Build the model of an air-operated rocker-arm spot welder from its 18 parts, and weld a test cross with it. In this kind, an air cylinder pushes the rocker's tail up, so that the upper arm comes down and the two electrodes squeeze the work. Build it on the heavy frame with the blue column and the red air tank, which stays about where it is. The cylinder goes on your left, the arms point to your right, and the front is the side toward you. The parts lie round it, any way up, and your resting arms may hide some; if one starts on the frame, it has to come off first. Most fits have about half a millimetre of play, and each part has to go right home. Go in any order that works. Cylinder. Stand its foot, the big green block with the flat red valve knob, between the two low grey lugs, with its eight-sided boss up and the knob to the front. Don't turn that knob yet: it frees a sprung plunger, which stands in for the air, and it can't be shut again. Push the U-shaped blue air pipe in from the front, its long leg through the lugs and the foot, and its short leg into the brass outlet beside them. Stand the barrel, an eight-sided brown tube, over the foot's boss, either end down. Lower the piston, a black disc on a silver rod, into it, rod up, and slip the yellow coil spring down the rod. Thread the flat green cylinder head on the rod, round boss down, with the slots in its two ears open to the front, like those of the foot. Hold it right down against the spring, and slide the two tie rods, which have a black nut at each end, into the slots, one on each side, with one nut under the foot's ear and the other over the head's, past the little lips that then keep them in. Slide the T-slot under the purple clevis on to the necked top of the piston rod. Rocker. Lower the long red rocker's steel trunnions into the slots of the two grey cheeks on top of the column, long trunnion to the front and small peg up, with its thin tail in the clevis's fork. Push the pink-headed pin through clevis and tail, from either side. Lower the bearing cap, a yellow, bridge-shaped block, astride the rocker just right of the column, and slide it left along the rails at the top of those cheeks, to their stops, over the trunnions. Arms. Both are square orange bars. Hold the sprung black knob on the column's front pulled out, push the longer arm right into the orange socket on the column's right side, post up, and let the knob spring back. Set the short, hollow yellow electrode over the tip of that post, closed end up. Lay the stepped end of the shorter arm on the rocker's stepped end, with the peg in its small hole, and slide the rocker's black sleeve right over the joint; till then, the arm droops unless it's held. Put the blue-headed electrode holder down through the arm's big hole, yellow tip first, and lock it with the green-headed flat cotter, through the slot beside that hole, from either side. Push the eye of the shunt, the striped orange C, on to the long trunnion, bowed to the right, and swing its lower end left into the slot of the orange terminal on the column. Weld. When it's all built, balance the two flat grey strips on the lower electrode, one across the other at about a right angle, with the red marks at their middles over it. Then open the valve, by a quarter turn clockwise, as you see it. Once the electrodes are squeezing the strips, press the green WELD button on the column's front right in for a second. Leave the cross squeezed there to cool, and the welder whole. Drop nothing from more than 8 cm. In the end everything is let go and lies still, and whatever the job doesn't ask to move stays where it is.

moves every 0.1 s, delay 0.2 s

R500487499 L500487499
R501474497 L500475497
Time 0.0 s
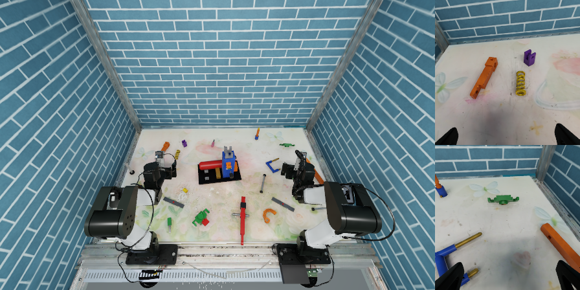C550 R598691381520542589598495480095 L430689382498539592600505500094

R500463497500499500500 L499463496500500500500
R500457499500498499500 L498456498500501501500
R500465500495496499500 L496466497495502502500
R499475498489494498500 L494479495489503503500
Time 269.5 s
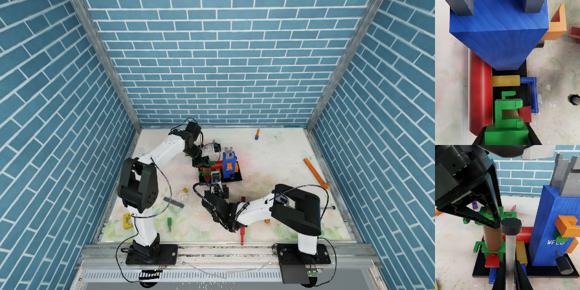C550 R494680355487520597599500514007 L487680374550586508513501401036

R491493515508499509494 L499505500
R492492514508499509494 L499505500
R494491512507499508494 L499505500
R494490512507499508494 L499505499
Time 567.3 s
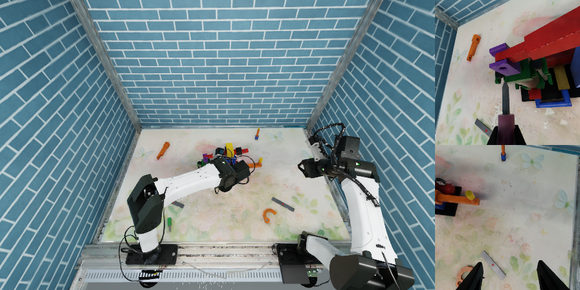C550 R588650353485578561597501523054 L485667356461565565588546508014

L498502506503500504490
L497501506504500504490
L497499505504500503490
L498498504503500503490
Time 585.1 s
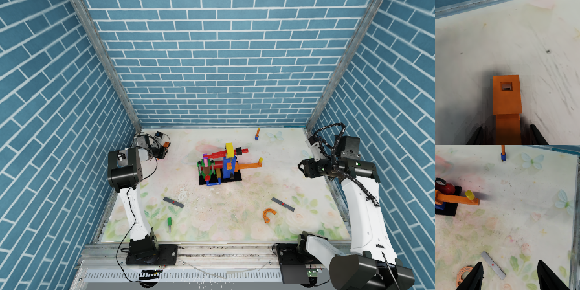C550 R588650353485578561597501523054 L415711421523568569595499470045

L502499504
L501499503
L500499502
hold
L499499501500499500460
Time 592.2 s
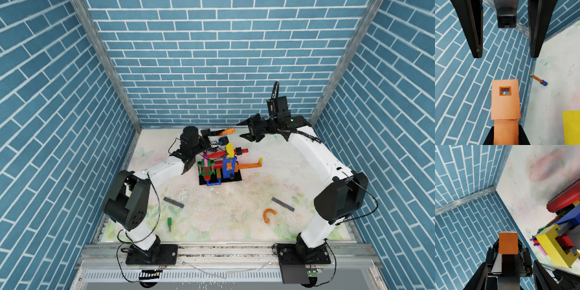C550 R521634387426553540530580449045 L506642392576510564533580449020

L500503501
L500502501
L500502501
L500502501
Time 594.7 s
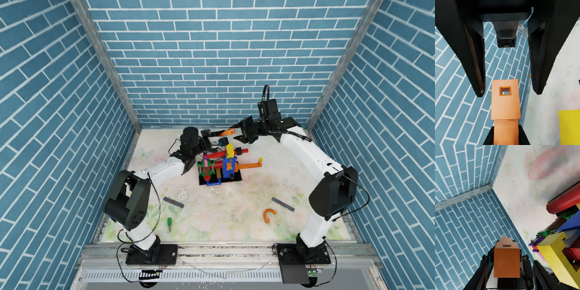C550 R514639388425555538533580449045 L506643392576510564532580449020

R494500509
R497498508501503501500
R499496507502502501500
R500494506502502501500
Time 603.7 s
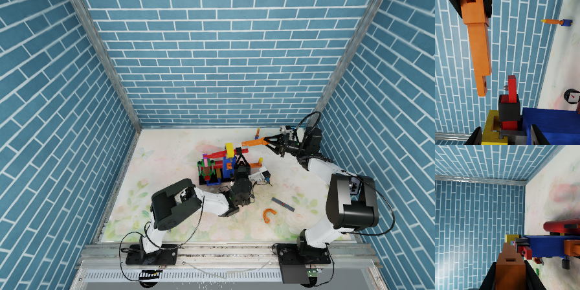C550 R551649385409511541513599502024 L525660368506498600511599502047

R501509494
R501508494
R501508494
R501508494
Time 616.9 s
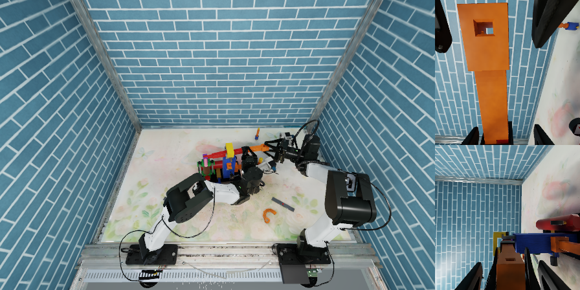C550 R553658383410510541512599501056 L533662380501499600511599501053

R515497487 L495489476
R512496486 L495488483
R509497486499497500500 L492483491502497497500
R508497487499497501500 L491480495502496496500
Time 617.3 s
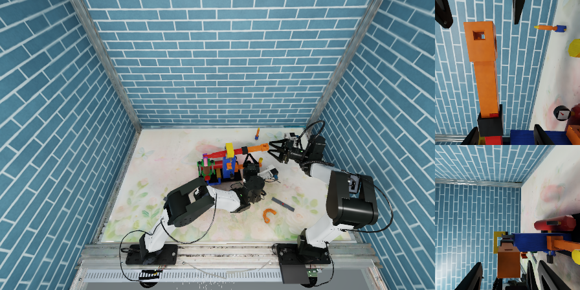C550 R558658382410510543512599502056 L534665372502500600510600500053

R507497488499497501500 L491480495502497496500
R507497488499497501500 L493480494502497497500
R505498489499497501500 L493480494502498497500
R504497490500497501500 L494480495502498496500
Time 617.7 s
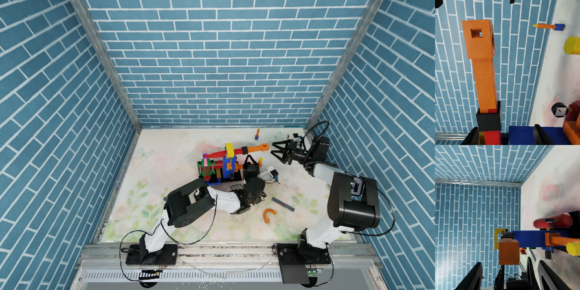C550 R561657381410510543512599501056 L534665371501500600510600500053

R504497490500497501500 L494481496502498496500
R502496491500497501500 L494480496502498496500
R501496491500497501500 L494480496502498496500
R499496492500497501500 L495482496502499497500
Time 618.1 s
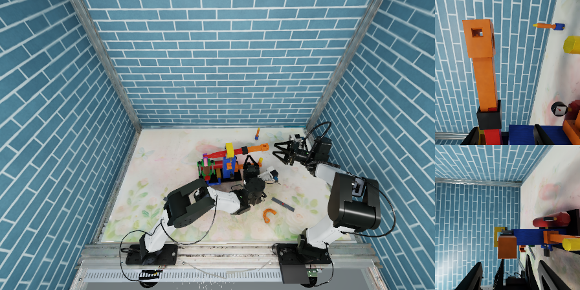C550 R563658380410510543512599501056 L533664371500500600510600500053

R499496492500497501500 L497489498
R499496493 L498498499
R499496493 L500504500
R499496494 L500505500
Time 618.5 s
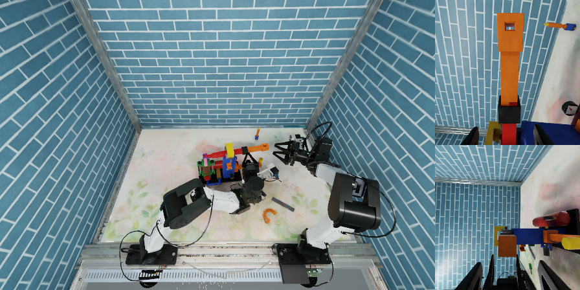C550 R563657380410510542512599502056 L532659370499497600514599503053

R500498496 L501503500
R500500498 L501503500
L501503500
L501503500
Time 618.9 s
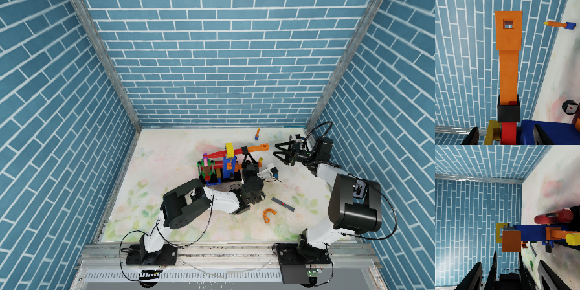C550 R563656378409509541511599502056 L532659370499497600513599503053

L501503500
L501503500
L501503500
L501503500
L501503500
L501503500
L501503500
L501503501
L501503501
L501503501
L501503500
L501502501
L501502501
L501502500
hold
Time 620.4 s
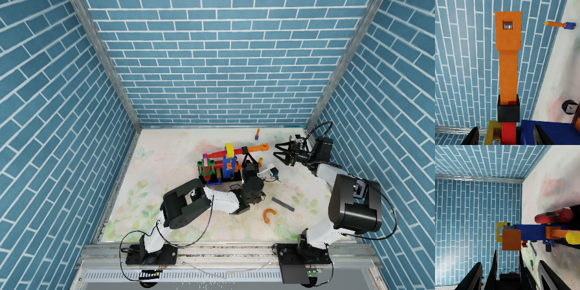C550 R563656378409509540511599502056 L532659370499497600513599503053

hold
L503498500497501503500
L506494499495502506500
R502502500500501497493 L507478498494504505500
R504504499501502495493 L508456498494505501500
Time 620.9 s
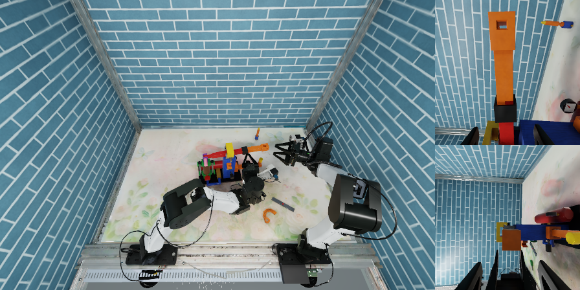C550 R563656378409509540511599502056 L532661370499499600510600501053

R504505498500502494500 L505446497496505497500
R506503495501503492500 L495439505496505493500
R507497494503502491500 L487444512495505492500
R507493493504502490500 L483454516494505493500
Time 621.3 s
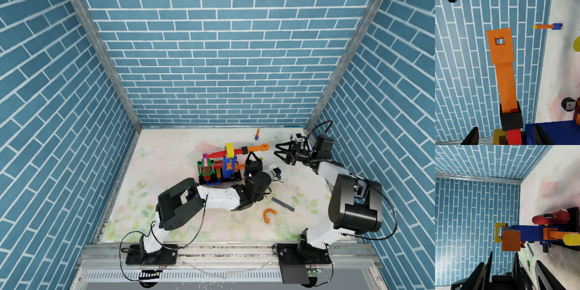C550 R564656378409512541514599504049 L535656370504506600503600494053

R506491490505501490500 L474460523493504492500
R505492487504501490500 L468465526492504491500
R505492486503501490500 L468467525491504491500
R503493485502501489500 L465468522490503490500
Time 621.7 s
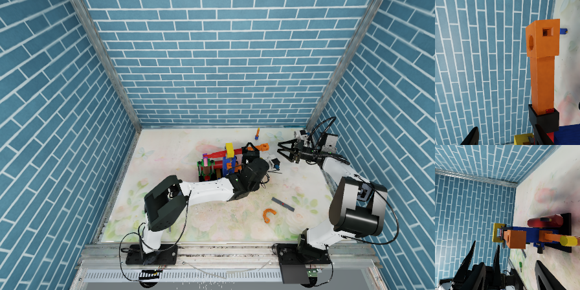C550 R566652378411517543523597511049 L531647375510514599505599486053

R500493484501500489500 L463468518489503488500
R499495483500500488500 L460471515489502488500
R488503480497498487500 L457472511488501487500
R477510477494496485500 L448475511487498489500
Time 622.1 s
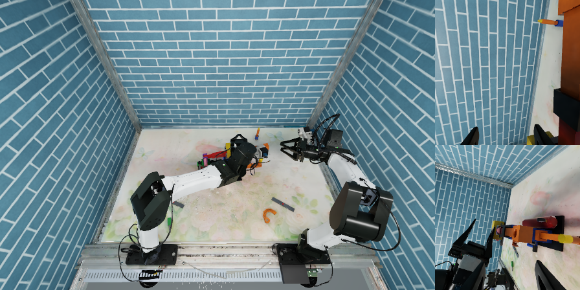C550 R568647375414524545534592517049 L520644383515527595511595471053

R470516475491495484500 L451475505487499488500
R467517472491493483500 L454474498487499486500
R471517470491494483500 L454474493487498485500
R474518469492494483500 L454475491487497485500
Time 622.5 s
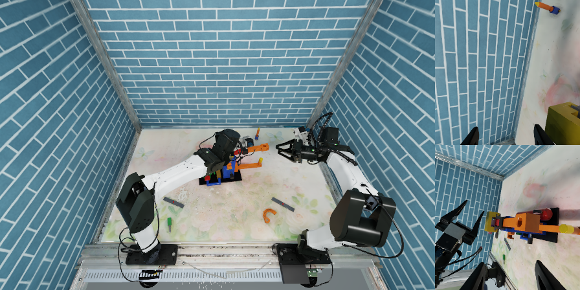C550 R561648370415535540545588517049 L506643388513540591517589458053

R476518466492493482500 L454476487487496485500
R478519464493492482500 L454477483487496485500
R482519465493493483500 L458478481488496485500
R486518462494492482500 L459478478488495485500
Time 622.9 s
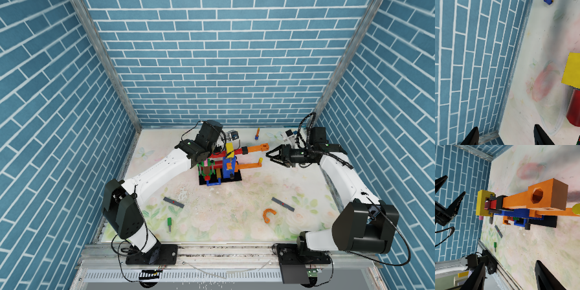C550 R551651362419550531556581517049 L492641387514553584528579445053

R488519460494491481500 L459478475488494484500
R491518462494492482500 L464479476490494485500
R494518460495491481500 L464481474490493485500
R498518458496490480500 L464482473491492484500
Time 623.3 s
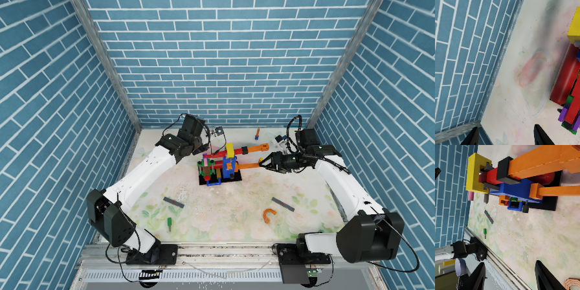C550 R544655351426564520567570522049 L477640381516565575542564436053

R500516463496491483500 L469483477493492486500
R504515462496491482500 L466485479494490486500
R506516460497490481500 L464490480494489486500
R506514464497491483500 L467493483495490488500
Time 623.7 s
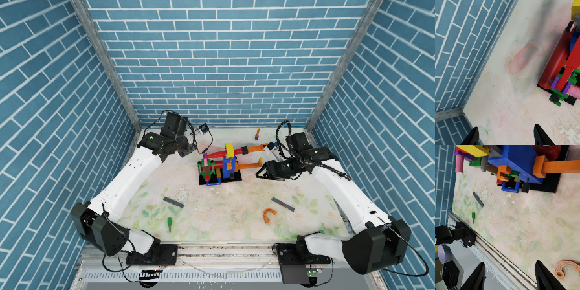C550 R541657342434574513574561529049 L467639376518570569554552434053

R510513463498490482500 L466499482494488487500
R513514463499489481500 L467504480494488487500
R513513467499490482500 L470504483495489489500
R515514470501489482500 L469504481495487488500
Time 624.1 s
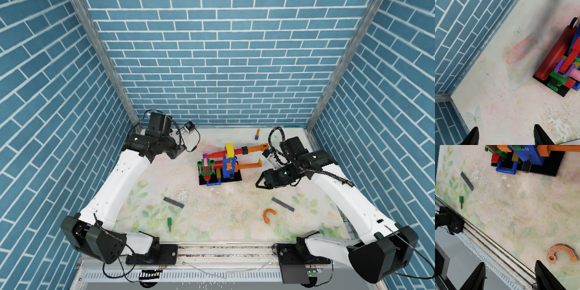C550 R541659333444582508578550538049 L456639372517573566567540438053

R517516473503489481500 L470504479495487486500
R515516478502491483500 L475503481496489488500
R516529486503491482500 L475504478495487487500
R518544493503491479500 L476505477495486486500
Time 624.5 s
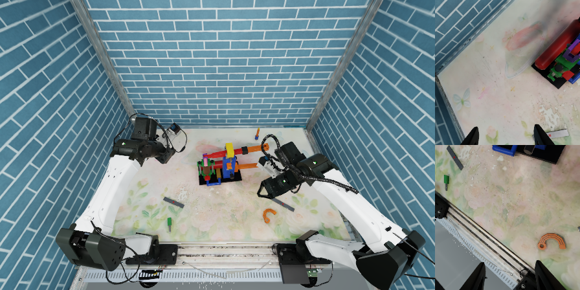C550 R542660325456589507578535551049 L443644367515577562581526448053

R515541496502492482500 L482504480496489489500
R515540498503492483500 L483503479497489489500
R517541499503492483500 L485503479497489488500
R518544496502492482500 L485504479497489488500
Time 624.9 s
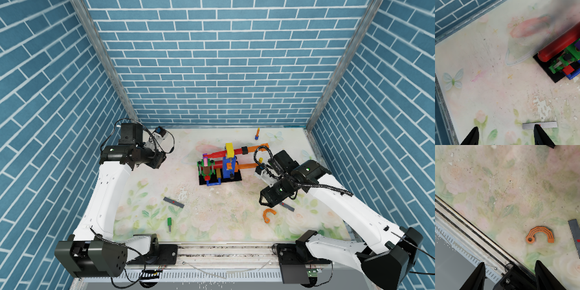C550 R545669324468595507578522558049 L437647362516579559590513458053

R520545494502491481500 L480504479498488490500
R520544495502491481500 L480503481500488493500
R520540494502492483500 L481502483501489495500
R519536492500494485500 L489499488502494497500
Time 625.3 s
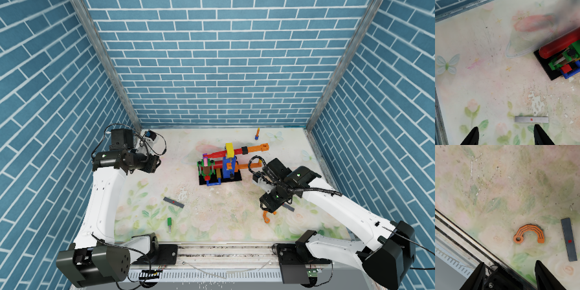C550 R549679322480598507576511564049 L431650357516580557595503469053

R517530490498495488500 L497496493502498498500
R515526488497496490500 L500496496
R514523487496497491500 L501496496
R514520487496497491500 L500496496
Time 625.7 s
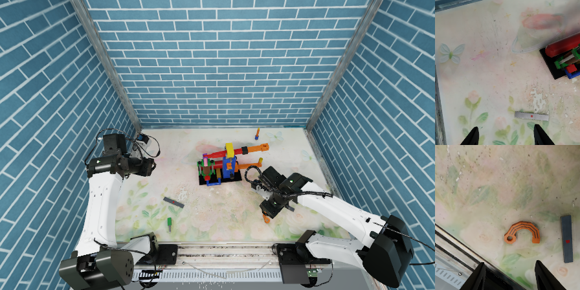C550 R552689321490599506573503569049 L427651354514580558597500476053

R513518488495498492500 L500496497
R513518487495498492500 L500496497
R513518487495498492500 L500497498
R514517486495498492500
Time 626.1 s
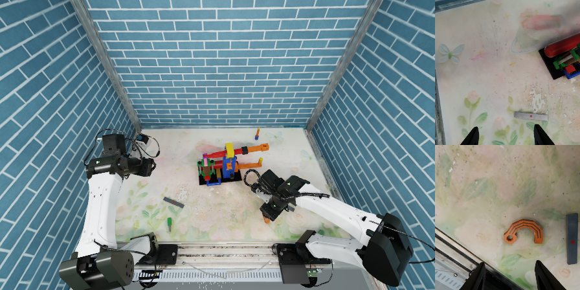C550 R553692320492600505572502570049 L427650354515580559597500476053

R514516487495498492500
R513514488496498492500
R512512488496498493500
R512510489496499493500
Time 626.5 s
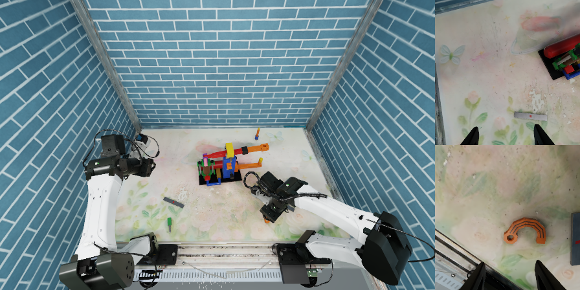C550 R553694318493600503571502570049 L427650353515579560597500476053

R512509490496499493500
R512509490496499493500
R512509490496499493500
R511508490496499494500
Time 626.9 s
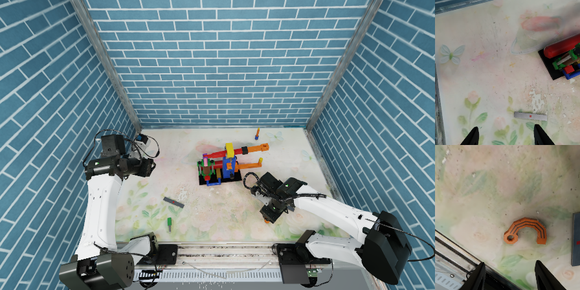C550 R554695318494600503571502570049 L427650353515579560597500476053

R508505492497499496500
R506502494498500497500
R503501496
R502500498
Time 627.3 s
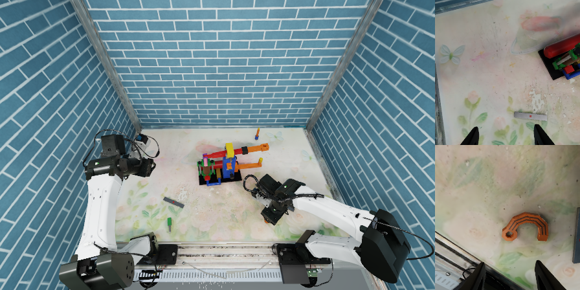C550 R556697317498600501571500571049 L427650353515579560597500476053

hold
hold
hold
hold
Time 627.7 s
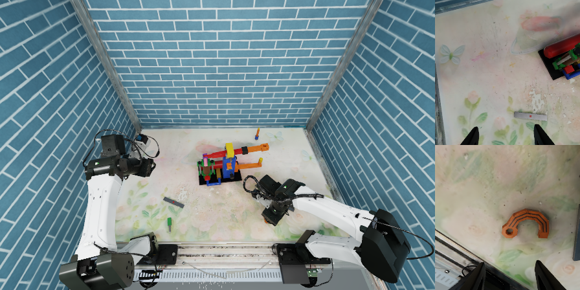C550 R556697316500600500570500571049 L427650353515579560597500476053

R499503501
R499506501
R499509502
R498509503
R496509506
R496507507502501502500
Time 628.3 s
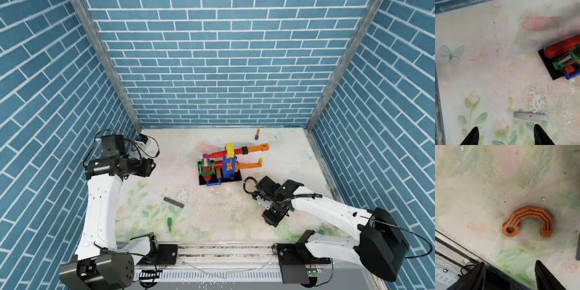C550 R557699315501600498570500571049 L427650353515579560597500476053

R495507507502501502500
R495507506502501503500
R495508506502501503500
R496509506502501502500
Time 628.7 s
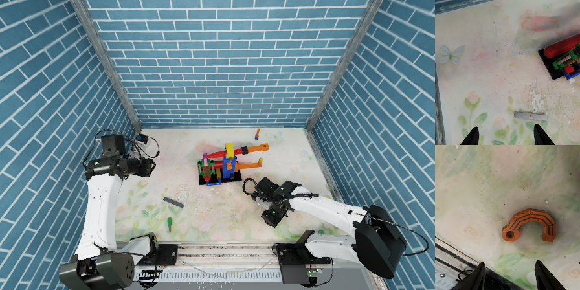C550 R557701315502600498570500571049 L427650353515579560597500476053

R495509507502501502500
R495508507502501502500
R495508507502501502500
R496508506502501503500
